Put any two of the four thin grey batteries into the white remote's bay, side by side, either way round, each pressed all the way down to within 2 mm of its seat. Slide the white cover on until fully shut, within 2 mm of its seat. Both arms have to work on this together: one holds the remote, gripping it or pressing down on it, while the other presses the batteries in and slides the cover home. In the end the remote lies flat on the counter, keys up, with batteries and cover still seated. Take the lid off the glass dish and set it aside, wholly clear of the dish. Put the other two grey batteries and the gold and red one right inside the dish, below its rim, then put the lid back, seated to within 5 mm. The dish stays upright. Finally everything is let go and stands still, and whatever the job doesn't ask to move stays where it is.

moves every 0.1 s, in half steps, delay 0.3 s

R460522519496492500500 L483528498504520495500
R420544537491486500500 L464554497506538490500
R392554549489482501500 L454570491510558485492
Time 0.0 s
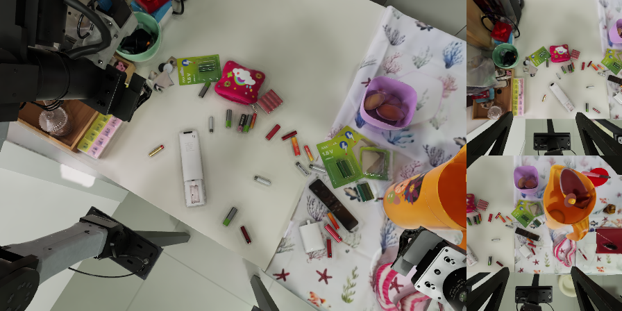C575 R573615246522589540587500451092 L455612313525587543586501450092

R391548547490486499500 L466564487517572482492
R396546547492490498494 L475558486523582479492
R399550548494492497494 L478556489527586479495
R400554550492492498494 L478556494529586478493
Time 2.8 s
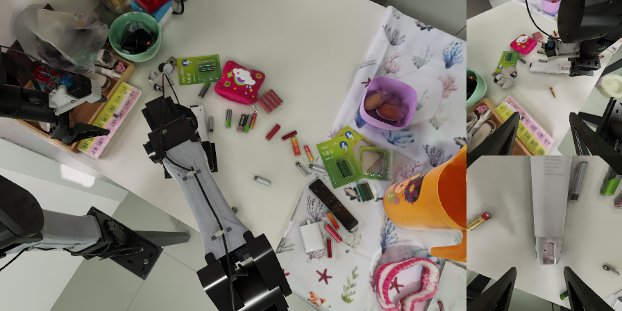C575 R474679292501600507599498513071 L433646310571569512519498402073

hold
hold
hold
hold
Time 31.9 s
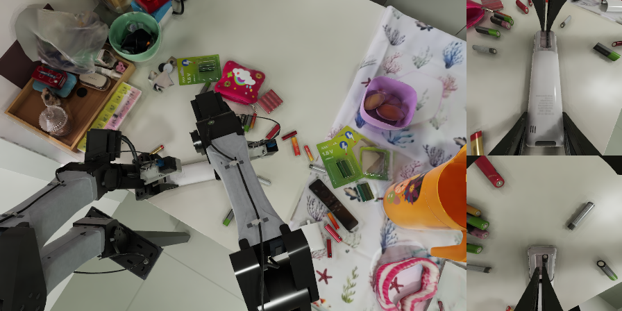C575 R497682294509600503521501402006 L463688286571570513520498402048

R508532485492502498500
R508532485492502498500
R507528487492502498500
R504522491495502498500
R504520495
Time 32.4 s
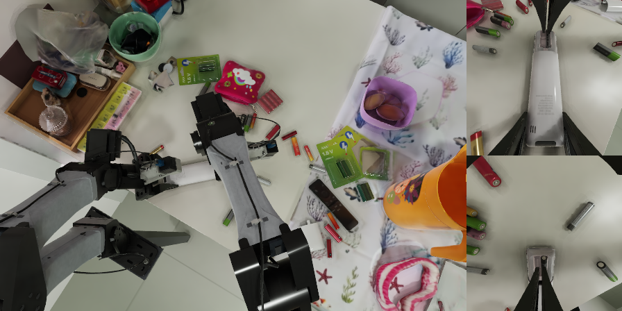C575 R497683293509600502521500402006 L463688286571570513520498402048

R504518495
R504516495
R504514495
R503512496
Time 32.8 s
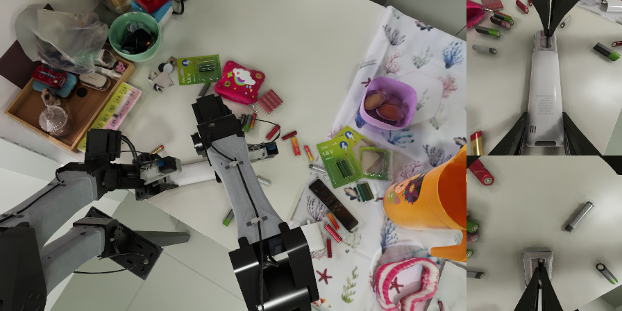C575 R498684293509600502521500402006 L463688286571570513520498402048

R503512496
R502510495
R503510496
R503508496
R503508496
R503506496
R501506497
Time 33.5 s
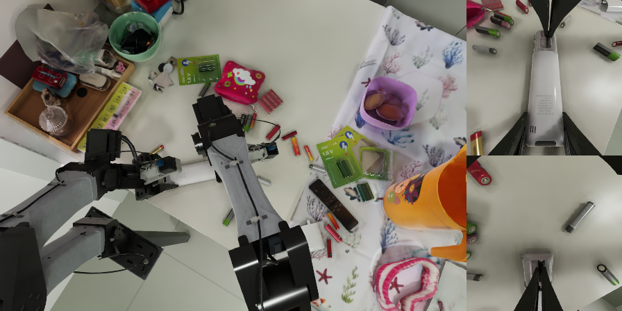C575 R498685293509600501521499402006 L463688286571570513520498402048

R501506497
R501504497
R503506496
R501504497
R503506496
R501506497
R501504497
R503504496
R500492500
R500478500
R498454505
R498430505
R505406504504492500500
R506386515514486504500
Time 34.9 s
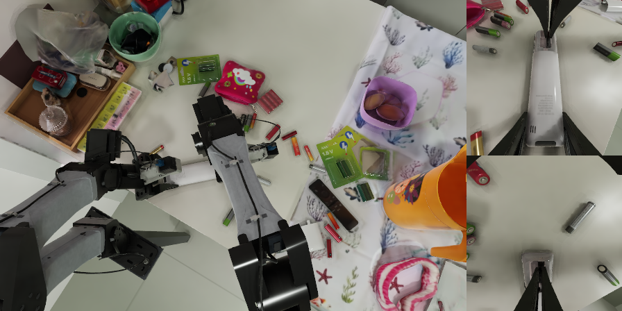C575 R498684292510600499520497402006 L463688285571570513520498402048

R507394521522464506500
R506404524525442509500
R508410519528426510500
R510418510526418506500
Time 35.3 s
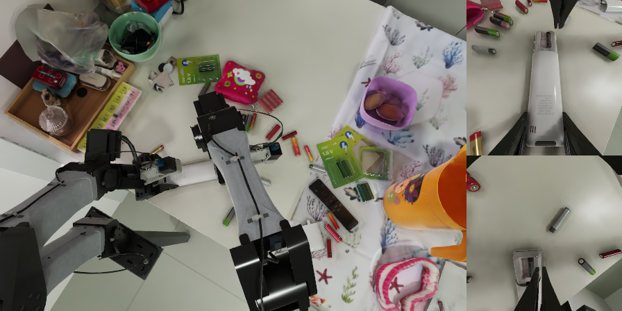C575 R501680289512599491524488404006 L463688285571570512520498402048

R512426505523414506505
R515430506522412504505
R515432506522410504500
R514432504523408506500
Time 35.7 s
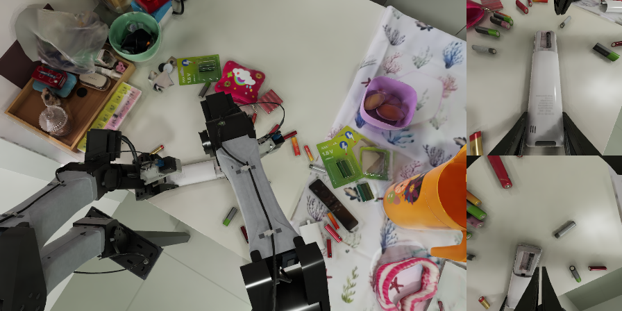C575 R502677289510600500551495414007 L463688285571570512520497402048

R512432505522408506500
R511432503522408506500
R510434506523408506505
R507434505524408507505
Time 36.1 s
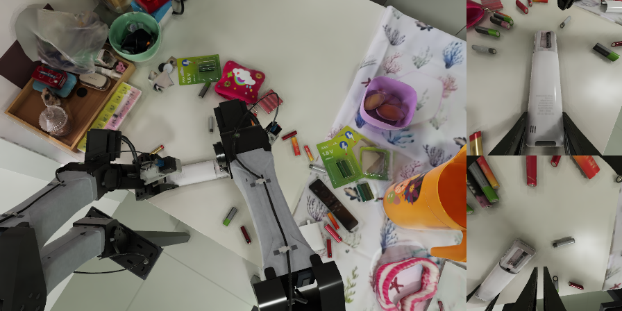C575 R507676287505600506584499446010 L463688285571570512520497402048

R507434505524408507500
R507434505526406506500
R506436506527406508500
R506436506527406508500
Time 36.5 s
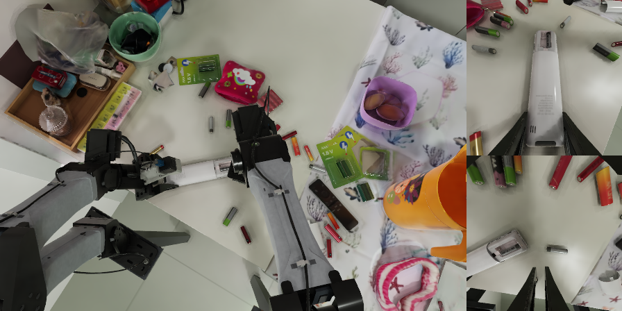C575 R511676286499600509599503483014 L463688285571570512520497402048

R504436507527406508505
R504436507527406508505
R503434505529406507500
R504436503529406507500
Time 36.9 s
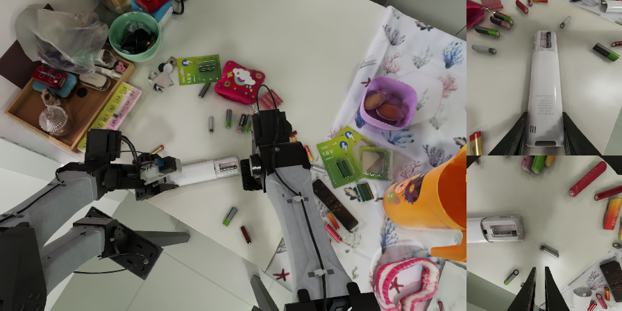C575 R514676284492599509598506519015 L463688285571570513520497402048

R503436501527406508500
R503440501527406508500
R500442504527406508506
R497446511530406509506
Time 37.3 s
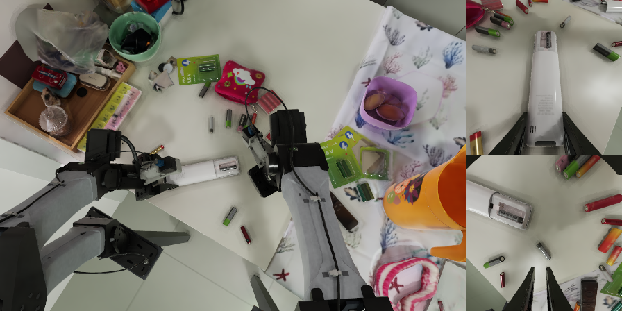C575 R517675283485598508582508557019 L463688285571570513520498402048

R495482516527430508500
R496518522526454506500
R495516516519474506500
R492498502510484506500
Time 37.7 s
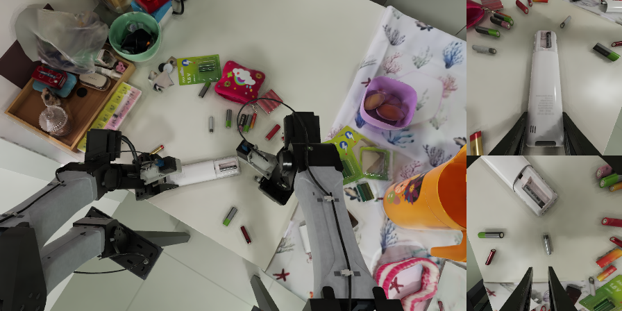C575 R520675280479598503552509585024 L463688285571570513520498402048

R491472512513488507500
R490462519515492506500
R490462519515494506500
R490462519514494504500
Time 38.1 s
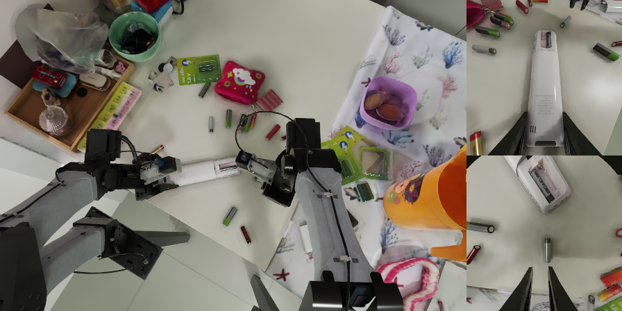C575 R521682280477597503541507591024 L463688285571570513520498402048

R492464518514496504500
R493464517513496502500
R495466516513498502500
R497472515510498501500
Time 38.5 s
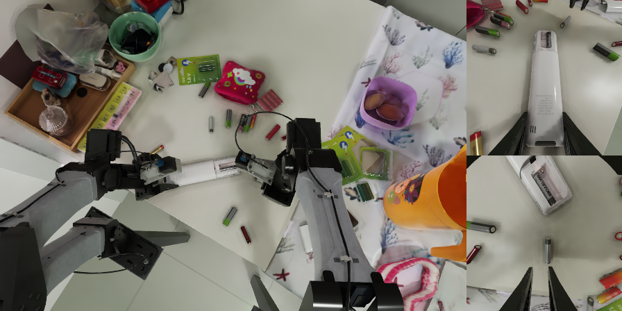C575 R520682280475597503539507592024 L463688285571570513520498402048

R498484513506500499500
R499494507
hold
hold
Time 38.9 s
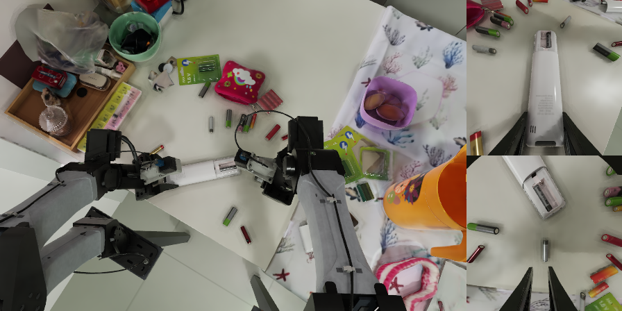C575 R520678282474596508538503593024 L463688285571570513520498402048

R501532506
R500564509500504500500
R503568496495504498500
R501576468482502501500
R501570463479502500500
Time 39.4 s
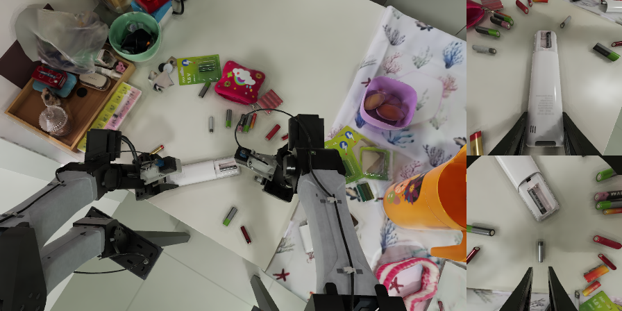C575 R520677287474595516538495592024 L463688285571570513520498402048

R501564468482502501500
R499556469484502500500
R500554466482502501500
R500550466482502501500
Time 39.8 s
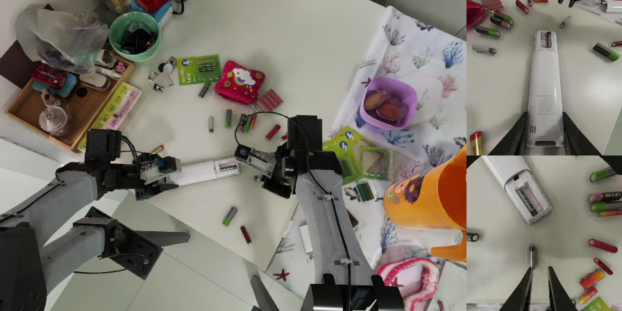C575 R520681287474595516538495592024 L463688285571570513520498402048

R501548468484502500500
R498548467484502500500
R498548467482502501500
R499538473486502499500
R500522484491502500500
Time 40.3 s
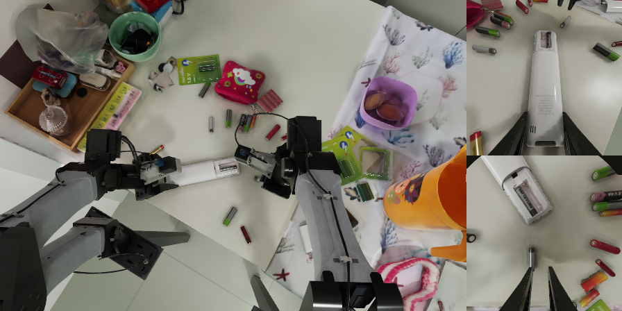C575 R520683286474595515538496592024 L463688285571570513520498402048

R501508493
hold
hold
hold
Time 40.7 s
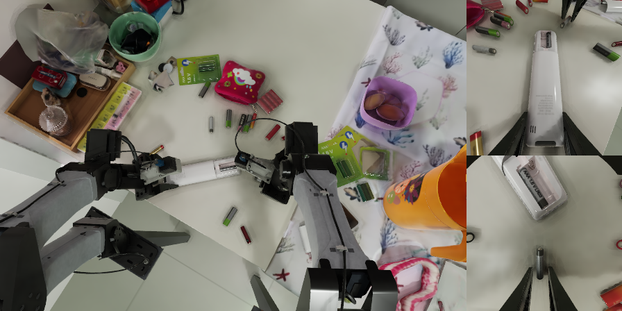C575 R520688283474596509539502592024 L463688285571570513520498402048

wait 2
R502500499499500498476
R502500499499500498476
R502500499499500498492
R502500499500500500493
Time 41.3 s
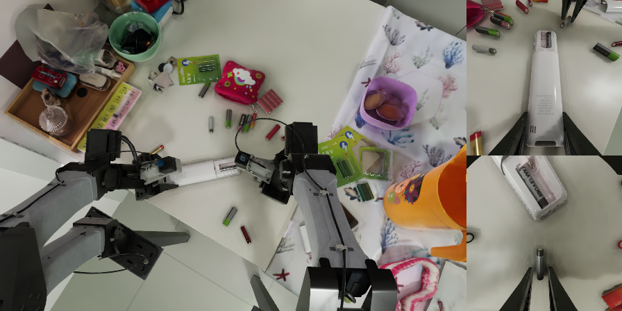C575 R520688283474596509539502592009 L463688285571570513520498402048

R503498501502500499492
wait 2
R499486503
R499470507
R502432508
R503394514
R493378533513510500492
R485372544520520498492
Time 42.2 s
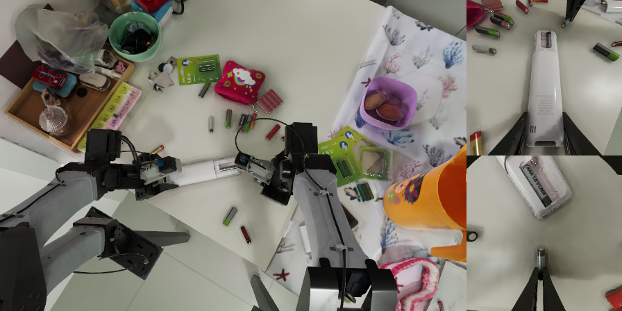C575 R520687280474597503539508592009 L463688285571570513520498402048

R479400541515542499492
R472428533510560497492
R471446530504576500492
R472452529504584498492
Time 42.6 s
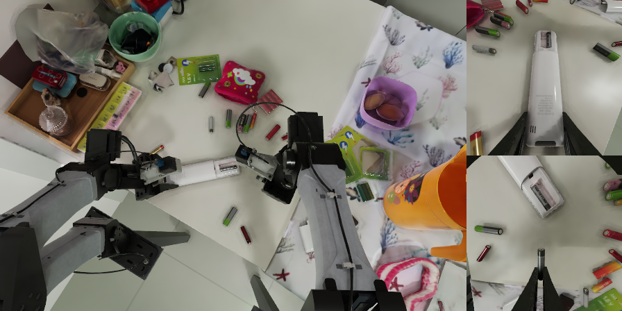C575 R519674282475597505547507588009 L463688285571570513520498402048

R470452532504588500492
R470452532506588499492
R468452533506590499492
R470450537508590498492
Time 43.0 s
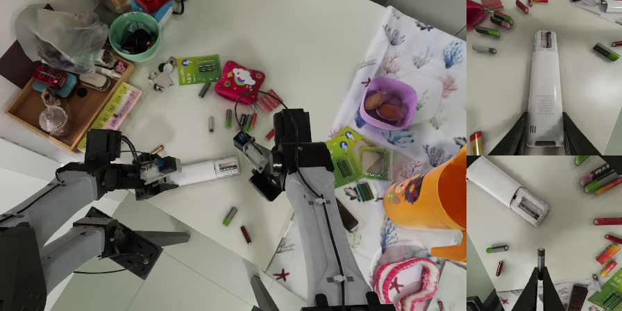C575 R515673283481598507576510565009 L463688285571570513520498402048

R469448539509592500492
R469452539508592498492
R469458535504592500492
R468468533502592499492
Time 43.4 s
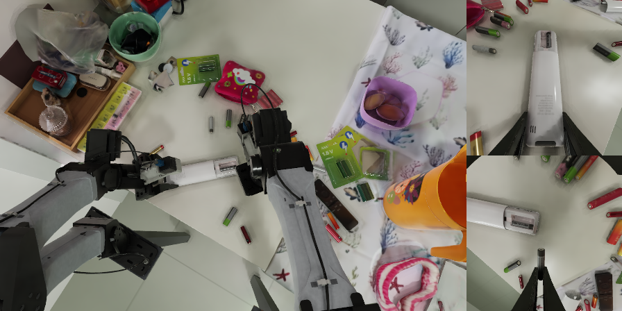C575 R510672284487599510594509533009 L463688285571570513520498402048

R470476532502592499492
R469478531501592497492
R469476531502590499492
R470474532504590498492
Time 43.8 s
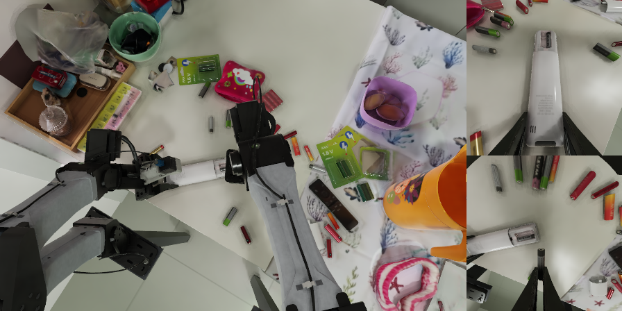C575 R505669287495599511599506484009 L463688285571570513520498402048

R470474532504590498492
R467476531504590498492
R465476532504590498492
R466478530505590497492
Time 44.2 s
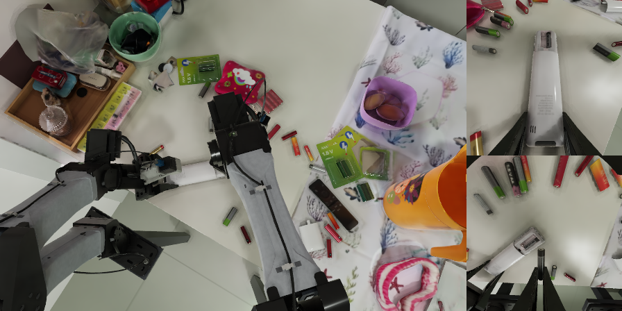C575 R500668289502600506583502444009 L463688285571570513520498402048

R468482529505590497492
R471486527505590497492
R473518526506570499492
R477548524508550498492
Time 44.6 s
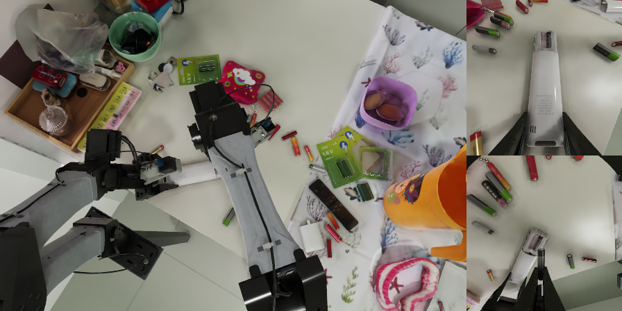C575 R496667290506600500556497417009 L463688285571570513520498402048

R482540517508528498492
R490524503503516496492
R494508501503508496492
R493502504
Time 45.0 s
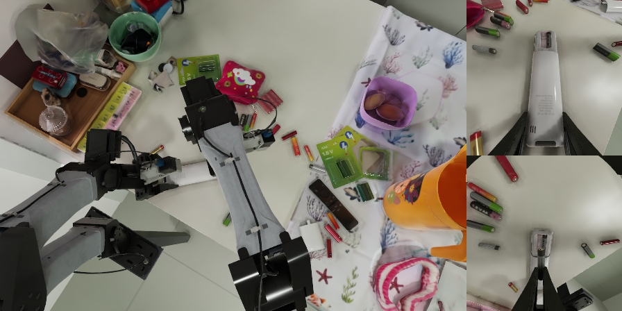C575 R493672293507600499524497403009 L463688285571570513520498402048

R493502504
R496500505
R497500504
hold
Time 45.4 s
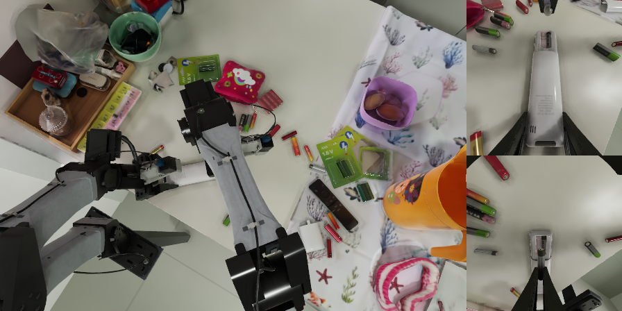C575 R493673293507600498520497402009 L463688285571570513520498402048

hold
hold
hold
hold
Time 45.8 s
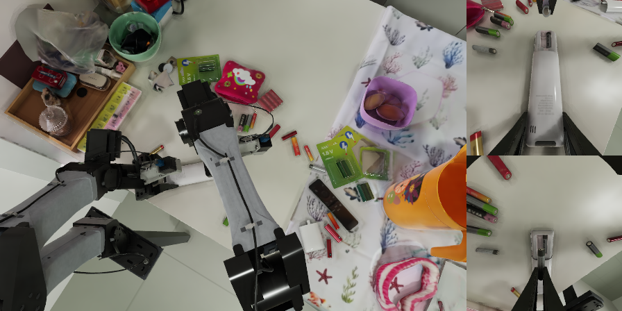C575 R492673293508600499520498402009 L463688285571570513520498402048

R495528498498500508492
R492556498496500518492
R496556488492500515492
R499536485492500511492
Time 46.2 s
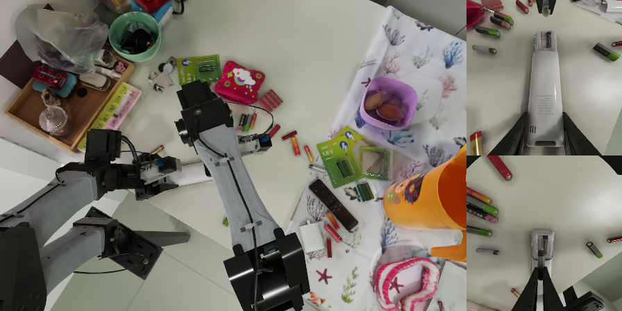C575 R492674295508600501521499402009 L463688285571570513520498402048

R498516496496500509492
R498510501498500508492
R499506503497500506492
R502506499497500506492
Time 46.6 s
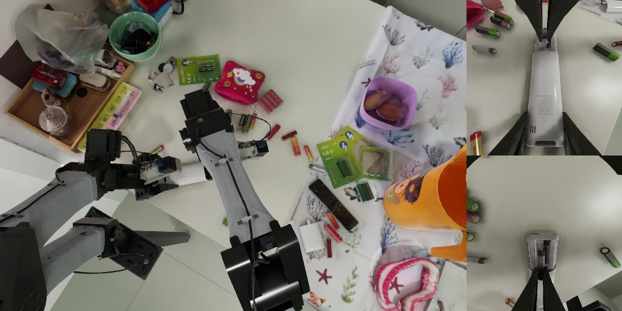C575 R491682293504600499521498402009 L463688285571570513520498402048

R502504499497500506492
R502498499497500506492
R502498499497500506492
R502498499497500506492
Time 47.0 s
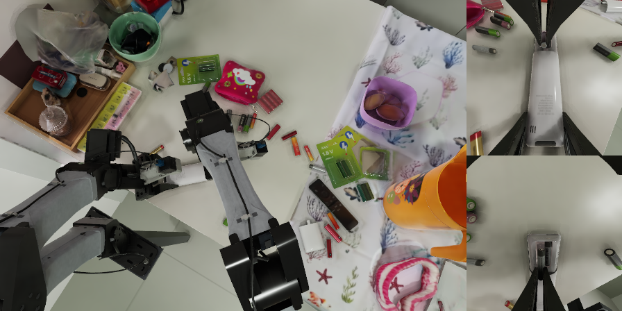C575 R490683293504600499521498402009 L463688285571570513520498402048

R504498500
R504498500
hold
hold
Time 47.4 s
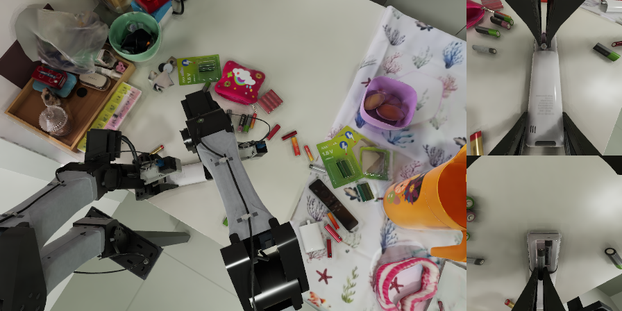C575 R490683293502600498521498402009 L463688285571570513520498402048

R501502502
R501506502
R501510502
R502514499
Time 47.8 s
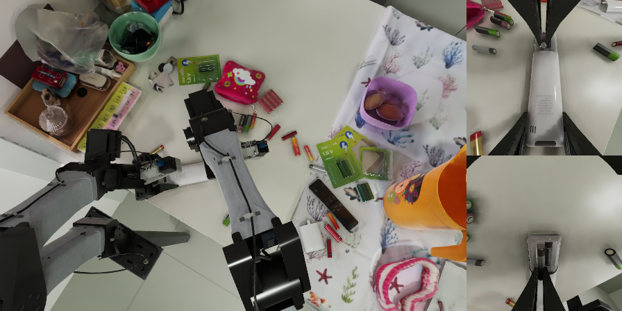C575 R490683293501600498521498402009 L463688285571570513520498402048

R507514501
R512512501
R514510501
R514508501
R513508500
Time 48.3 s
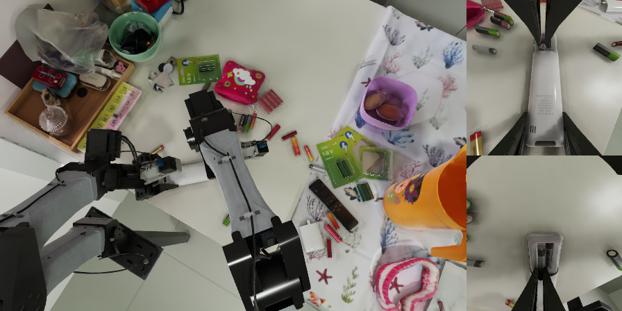C575 R491684294500600498521498402009 L463688285571570513520498402048

R512508501
R509508500
R506506499
R504506498
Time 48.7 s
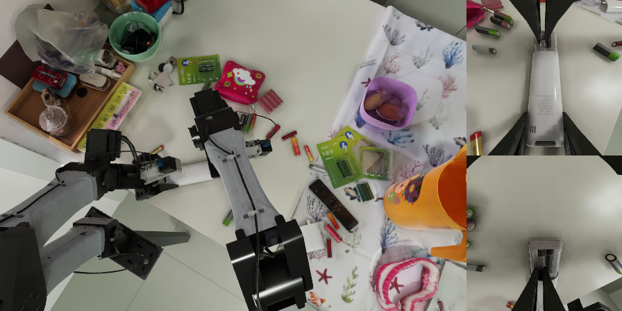C575 R493684294500600498521498402009 L463688285571570513520498402048

R504506498
R504506498
R504506498
R504506498
R504504498
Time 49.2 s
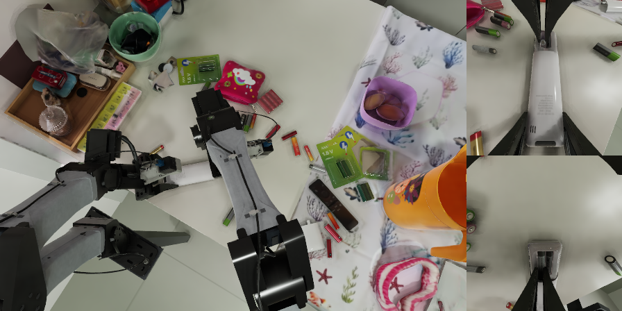C575 R493684294500600498521498402009 L463688285571570513520498402048

R504504498
R504504498
R504504498
R504504498
R504504498
R504504498501500497514
R504504498501500497506
R504502498
R505500493
R504500495
